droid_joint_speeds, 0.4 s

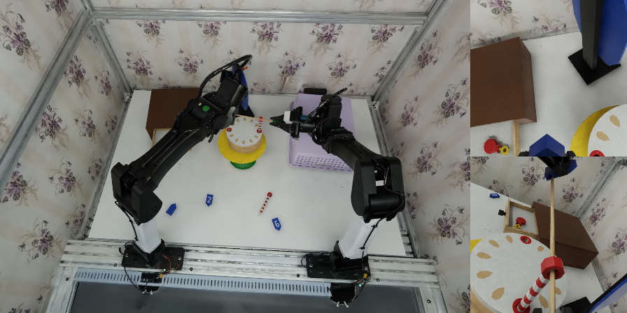R joints 8 108 71 13 -70 -48, 424 -80 225, 18 97 -13, 89 -10 45, 11. L joints -36 105 108 -54 -33 -16, 428 107 286, 75 14 -64, -3 -97 -24, 21. Camera -140 16 950, 50 3 -86, 5 -100 -1

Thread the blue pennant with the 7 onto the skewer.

[0.00, 0.00, 0.00, 0.00, 0.00, 0.00, 1.00, -0.01, 0.01, 0.02, -0.01, 0.00, -0.01, 0.84]
